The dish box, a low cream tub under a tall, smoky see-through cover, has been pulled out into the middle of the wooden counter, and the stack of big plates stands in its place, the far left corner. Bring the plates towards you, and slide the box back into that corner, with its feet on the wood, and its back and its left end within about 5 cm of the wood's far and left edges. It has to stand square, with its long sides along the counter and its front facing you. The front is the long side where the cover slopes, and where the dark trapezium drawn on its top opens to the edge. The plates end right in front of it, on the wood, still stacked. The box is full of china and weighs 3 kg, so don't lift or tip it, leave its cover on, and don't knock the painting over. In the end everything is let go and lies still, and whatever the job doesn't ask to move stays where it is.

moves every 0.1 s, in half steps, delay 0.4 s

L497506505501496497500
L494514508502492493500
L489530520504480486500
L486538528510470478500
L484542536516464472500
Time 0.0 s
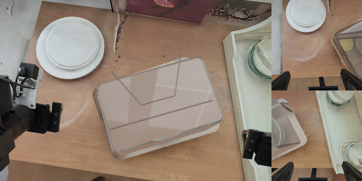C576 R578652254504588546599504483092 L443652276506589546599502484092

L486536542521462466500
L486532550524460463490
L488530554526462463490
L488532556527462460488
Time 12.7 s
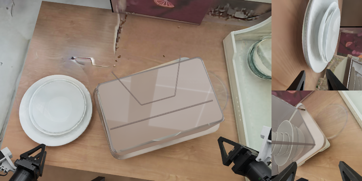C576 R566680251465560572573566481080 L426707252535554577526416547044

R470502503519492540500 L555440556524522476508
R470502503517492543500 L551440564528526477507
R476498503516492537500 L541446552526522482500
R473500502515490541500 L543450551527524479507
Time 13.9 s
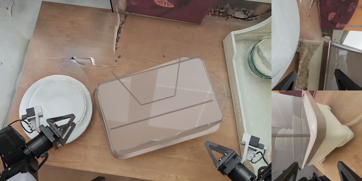C576 R555694250437529572528595487074 L452694274573527563520404518070

R484484497510492524500 L537480497510520486500
R484482497508492520500 L532480494509518489500
R484482495508492519500 L528484489508516491500
R484482495508492519500 L529490485505514490500
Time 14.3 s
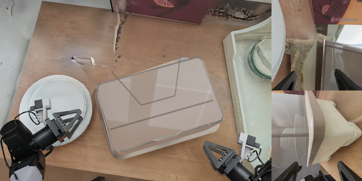C576 R553695250433520571517598489074 L458693277580518558514402511070

R484484495506492519500 L528494483503514491500
R484484495508492519500 L526494483502514493500
R486484496507494517500 L521490485505512494500
R488484495507494515500 L515490487505510496500
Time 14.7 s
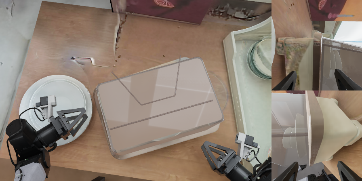C576 R553695250431517571513599490074 L460692277582514555512401508070

R490482495506494513500 L512492486503510495500
R491482497507494510500 L512496486501510496500
R491480497507494508500 L512496486501510496500
R491478497507494508500 L512498484501510497500
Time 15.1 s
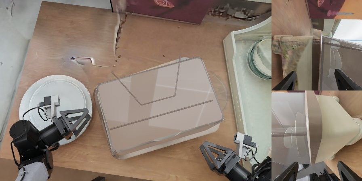C576 R552695250430514570510599490074 L462692277583513554510401507070

R491478497507494508500 L512498484501510497500
R491478497507496510500 L512498484501510497500
R491478497507496510500 L512498484501510497500
R491478497505494511500 L512498486501508497500
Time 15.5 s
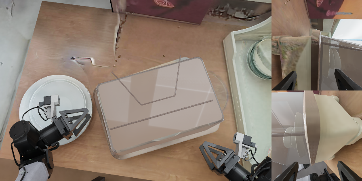C576 R552695250430514570510599490074 L462691277583512554510401507070

R490478495507494508500 L512498486501508497500
R490478495509494508500 L512498484501508497500
R491476497507494508500 L510498486499508498500
R491476497507494510500 L510500486499508498500
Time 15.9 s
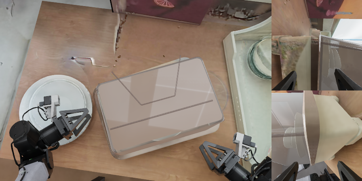C576 R552696250430514570509599490074 L462691277584512554510401507070

R491476497507496510500 L510498486499508498500
R491476497507496510500 L510498486499508498500
R491478497505494511500 L510498486499508498500
R490476495507494508500 L510498486499508498500
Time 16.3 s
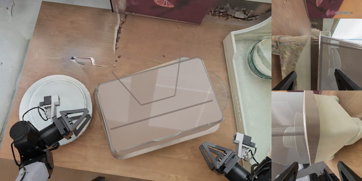C576 R552696250430514570510599491074 L462691277584512553510401506070

R491476497509494508500 L510498486501508497500
R491476497507494508500 L510498486501508497500
R491476497507494508500 L510498486501508497500
R491476497507494508500 L510498486501508497500
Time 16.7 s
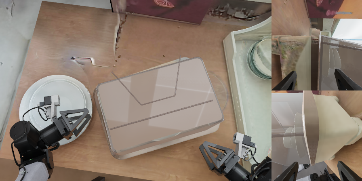C576 R552696250430514570510599490074 L462691277584512553510401507070

R491476497507494508500 L510498486499508498500
R491476499507494508500 L510498486499508498500
R493476498507494510500 L510498486499508498500
R487470504507496510500 L521498487499508498500
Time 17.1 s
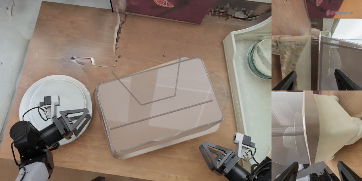C576 R552696250430514570510599490074 L462691277584512553510401506070

R481466512507496510500 L532498488501508497500
R472466523507496508500 L544498493501508497500
R474466537508496506500 L545500505
R488470535508498504500 L530498509
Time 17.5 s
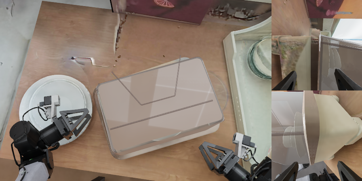C576 R552696250430514570509599490074 L463691277584512553510401507070

R493474538508502500500 L523498514
R494480535506504500500 L521496514502494499500
R487488531 L525500513
R495490525506502498500 L516500510
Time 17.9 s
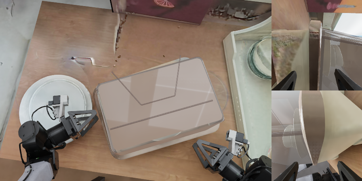C576 R546694254427510568505599491074 L470691276587511548509401506070

R497490524506504498500 L515500508
R495490525505504496500 L521500506
R495492525505504496500 L525500505
R498498521505504494500 L521506502
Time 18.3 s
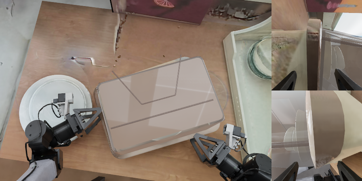C576 R544693256427509568504600491074 L472691278586511549509401507070

R503506518503506497500 L520512498
R502510514503506497500 L517516495500506500500
R502510512501506497460 L519514492500506500460
R504506511499506498460 L518512490498506501460
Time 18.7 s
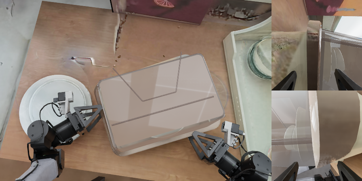C576 R543692258426508567504600493074 L473692280584511553509401506070

R505504511499506496460 L517512488496506499460
R505502511499506496464 L515512487496506499469
R505500511501506496473 L515512487496506499477
R509496508503506495479 L513510488496506499478
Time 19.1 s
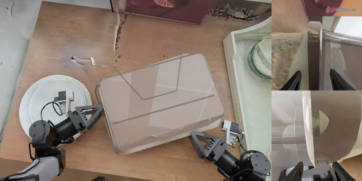C576 R543694259426507567504600493031 L473692281584510553509400504027

R509496508501506496479 L513508488496506499478
R509496508501506496479 L513508488496506499478
R507496508501504496490 L513508488496506499490
R507496508501504496490 L513508488496506499490
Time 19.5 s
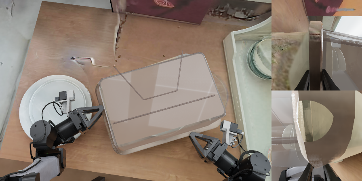C576 R543694258426507567504600493022 L473692281584510553509400504022

R507496508501504496490 L513508488496506499490
R507496508503504495490 L513508488496506499490
R507496508501504496490 L513508488496506499490
R507496508501504496490 L513508488496506499490
R507496508501504496490 L513508488496506499490
R507496508503504495490 L513508488496506499490
R507496508503504495490 L513508488496506499490
R507498508503504495490 L513508488496506499490
R507498508503504495490 L513508488496506499490
R507498508501504496490 L513508488496506499490
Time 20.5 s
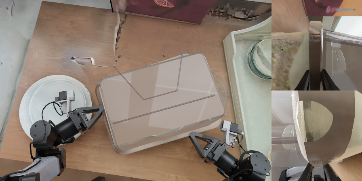C576 R543694258426508567504600493022 L474692281584510553509400504022

R507498508501504496490 L513508488496506499490
R507498508503504495490 L513508488496506499490
R507498508503504495490 L513508488496506499490
R507498508503504495490 L513508488496506499490
R507496508503504495490 L513508488496506499490
R507496508503504495490 L513508488496506499490
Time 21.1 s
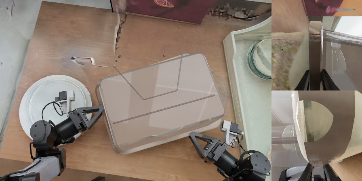C576 R543694258426508567504600492022 L474692281584510553509400504022

R507498508503504495490 L513508488496506499490
R507498508503504495490 L513508488496506499490
R507498508503504495490 L513508488496506499490
R507496508503504495490 L513508488496506499490
R507498508503504495490 L513508488496506499490
R507498508503504497490 L513508488496506499490
R507498508503504497490 L513508488496506499490
R513498515503508495490 L512508492
R520496523504512492490 L511506495496502499490
R538496541507522489490 L509500503497498499490
R553496557508530487490 L508496512499494498490
R564494577510534486490 L511494522499490496490
R572492591510540484490 L513492527501486496490
R578490602508542487490 L516492533501480496490
R580490609509544489490 L519490534500478494490
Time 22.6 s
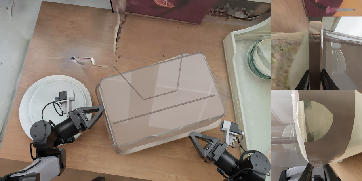C576 R544694260426507567504600493022 L474692281584510554509400504022

R582492617508546491490 L519490534500474494490
R584492621506546494490 L519490534500470494490
R582494621505546494490 L518490530498468494490
R580496622503546497490 L518492526500466494490
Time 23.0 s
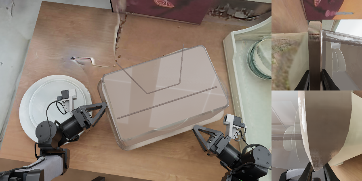C576 R548693268428506569505600496022 L477692285579509560508400504022

R577500620501544497490 L519494519498464494490
R575504619499542498490 L519496513498462494490
R568506619500540500490 L522502504496460495490
R562508617498536501490 L522506495496460493490
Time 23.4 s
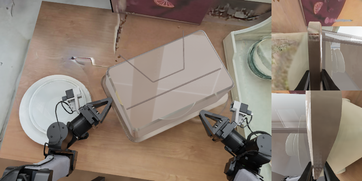C576 R553693278431505572504600497021 L481692288572508569507400505022

R543508612499526503490 L522510489494456495490
R512508599499508504490 L510512493492446496490
R482506589500494506490 L507514487492440496490
R463506583500486508490 L503516482495434497490
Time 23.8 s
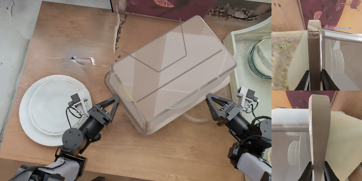C576 R562693294441505580504600497021 L487692287562507579506400505022

R441500573502478508492 L499514475496432499482
R434500564502476508500 L492504475502428499500
R418500553504472507500 L485486473507426496500
R403500545505468509500 L482484470506428494500
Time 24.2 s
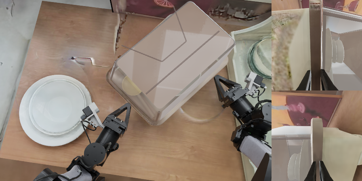C576 R566694308445504583504600498000 L496694280549509587504400508000

R500500500500500500500 L500500500500500500500
R500500500500500500500 L500500500500500500500
R502500493 L494504506
R498488501 L511490495
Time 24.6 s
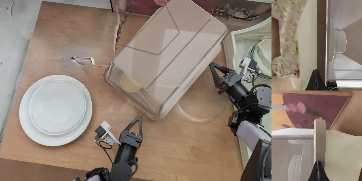C576 R562693319440501580502600501000 L504694271528508596503400507000

R498486501 L503490501
R500486500506498498500 L496490508504494499500
R498486501506498498500 L496490508504494499500
R500484492 L482488516502490499500
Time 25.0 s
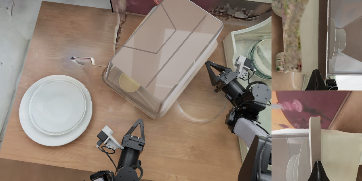C576 R562695318440502580501600498000 L503696270531509595504400508000

R499480484506502498500 L465484523502486499500
R501478470504506499500 L440478535503480501500
R501474458504508499500 L418474546503474503500
R506464458506510498500 L414474546501474504500
R508462464504512501500 L416480545500478508500
R509468470501516502500 L418484546499482511500
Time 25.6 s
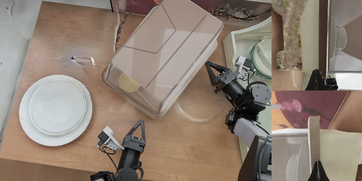C576 R561696317440504580500600496000 L502695272529509595504400508000

R508474470497518505500 L415488550497482511500
R506480471494520508500 L420490552497488511514
R501484470491520511500 L426490552497494509508
R497488471487520512500 L429490554497498509505
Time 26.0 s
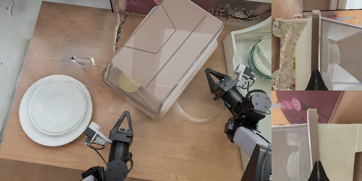C576 R561695311444505583500600493000 L488691279514508599501400508000

R497488470485522513500 L438490557496508508506
R490490469485522513500 L448486562497516505510
R488492468486522515500 L460482567499522504506
R486494460486526515514 L478474576502534499512
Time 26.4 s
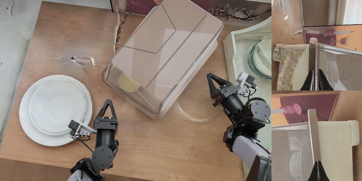C576 R562694305454509588495599487000 L472690289504510599503401510008

R483496451484528515507 L491474585504544499512
R485492459489524512500 L502484568502542499507
R481488452491528511505 L518490559502548499509
R475492441490532509509 L528486556502552499509
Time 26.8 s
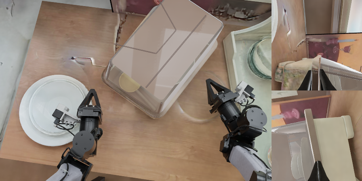C576 R560694301462514591490598480002 L463690297507512599503401512020

R477496446490526509505 L524484549504544499505
R478490448494526506511 L521482546506542498508
R477494446495528504511 L528486542506544498508
R476500443495526504506 L523486541506540500505
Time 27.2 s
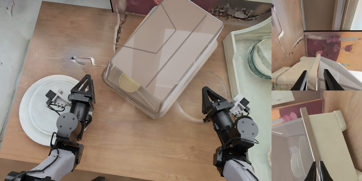C576 R555694292472520594484595475013 L462691308525515596502401515035

R465496442497524499511 L523486541506540500508
R470496442499526496511 L525486540506542500508
R471498446499524496506 L522488537504538501500
R471498448500526494511 L522490537504538499507
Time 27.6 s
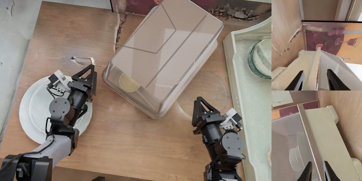C576 R548693283480524595482595473023 L465691316543514589501401515043

R470500451501528489511 L526492536504540499507
R471502455501524489506 L521494535504538499500
R472500458504526486512 L522496537504538499508
R471498461506528486512 L524494537504540499508
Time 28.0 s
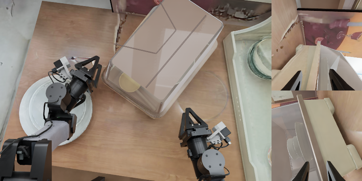C576 R538692273488524596486596474041 L471691323560513579502401515055

R470498465506526486506 L521494535504536501500
R467498475506530486511 L524496537504538501506
R460492487508532485511 L526500538504540501506
R461480495512530490507 L524502537504536499500
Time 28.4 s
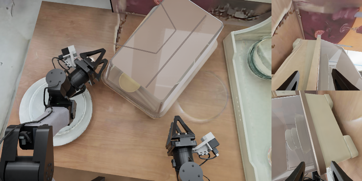C576 R528691267493523597493597476055 L476692328572512568502401515064

R454472506517530495505 L529504539502536499500
R450470515518534498505 L538502541502540499500
R452472519519530500500 L533498540504536501500
R446472529521530506500 L540500542506536500500
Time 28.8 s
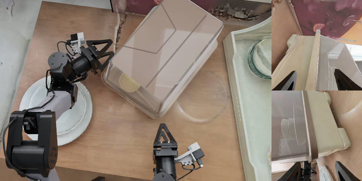C576 R517693262503523597506597477067 L482691336584509553503401513069

R452476536519532509500 L547504542504536499500
R452482536518530509500 L543504543504532499500
R458484534516526512500 L534506535504526499500
R472490530514524512500 L523504528502520499500
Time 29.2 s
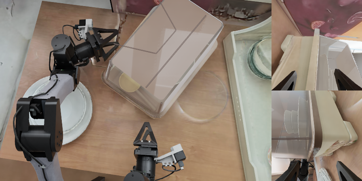C576 R509692265514518597510598481071 L487690344591507541503401510069

R477496528514520512500 L515502529504514499500
R481498525512516511500 L512504526502512499500
R483498520510514512500 L508506520502510499500
R486496517509512510500 L507506515500508500500
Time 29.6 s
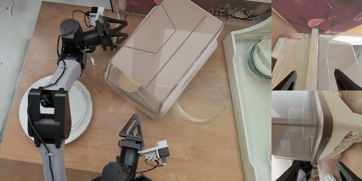C576 R500691271525512596508599486071 L494690351596505529503400506069

R490498516507510510500 L504506511498506501500
R492506515507510508500 L502504512
R490506516507510508500 L502504514500504500500
R488506516507510508500 L501504516
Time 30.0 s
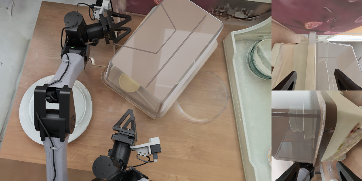C576 R497690275530509595505599489071 L497690355597504525503400503069

R492504513507508508500 L500508513502504499500
R494504508505506509500 L499510509
R499504504504506507500 L495508504
R499506504504506507500 L494506502
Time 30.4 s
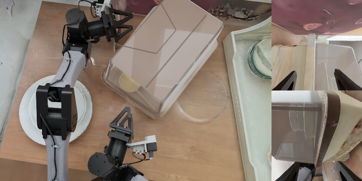C576 R495691276532508594504599490071 L498689357597503524503400502069

R499508504504504505500 L494504502
R499508504503504503500 L494504502
R499508504503504503500 L494504502
R499508504503504503500 L494504502
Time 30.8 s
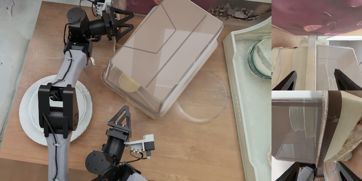C576 R494690277533507594502600491071 L499690358597503524503400502069

R499506504 L494504502
R499506504 L494504502
R499506504 L494504502
R499506503 L494504502
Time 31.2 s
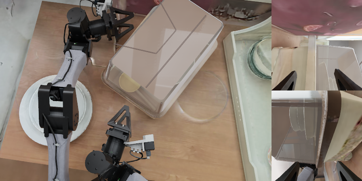C576 R494690277533507594502600492071 L499690358597503523503400502069

R499506504 L493502504
R499506504 L493500504
R499506504 L493500504
R499506504 L492500502
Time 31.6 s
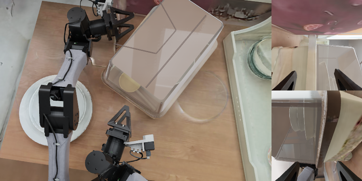C576 R494690277534507594502600492071 L499690357598503522503400502069

R499506503 L492500502
R499506503 L492500502
L492500502
L492500502
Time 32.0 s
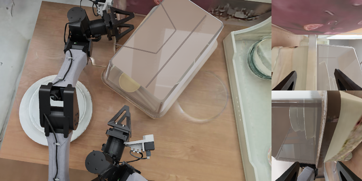C576 R494691277534507594502600492071 L499690357598503522503400502069

L492500502
L494500502
hold
hold
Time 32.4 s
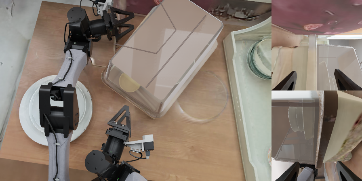C576 R494691277534507594501600492071 L499690357598503522503400502069

hold
hold
R505500509 L508500500
R507500517 L518500497
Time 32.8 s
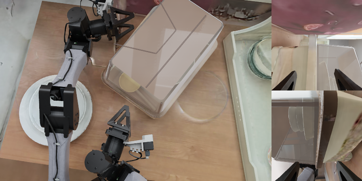C576 R494691277535507594501600493071 L499690357598503522503400502069

R515502529 L532502494
R518502536 L542502493
R509502529 L540504494
R501502529497492499500 L544504493
R496502528497490499500 L537502497
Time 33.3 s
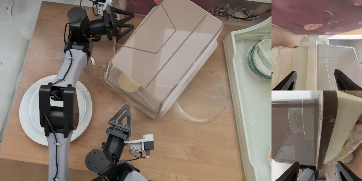C576 R496691279537506593500600494071 L499690357598503522503400502069

R499504530497490499500 L532502501
R496504522497490499500 L522498504502494499500
R493504519497490499500 L522496504502494499500
R496504520497490499500 L522496504502494499500
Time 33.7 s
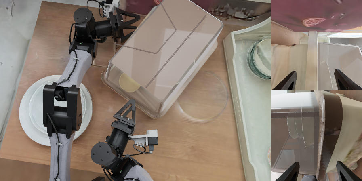C576 R499691283539506592499600494071 L506691355598503518503400503069

R496504522497492499500 L520496504502494499500
R498510520497492499500 L518502505504494501500
R500516519497492497500 L514508506504494501500
R501518516497492497500 L511510507504492501500
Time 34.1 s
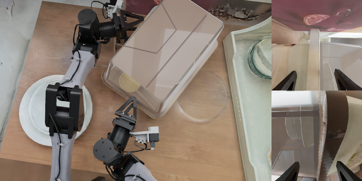C576 R500691285539506592499600494071 L508691355598504518503400504069

R501518516494492495460 L509510508504492501460
R503516516494494495460 L508510506504492501460
R504514513494494495460 L510510505504494501460
R504510511494496495467 L509510503504494501470
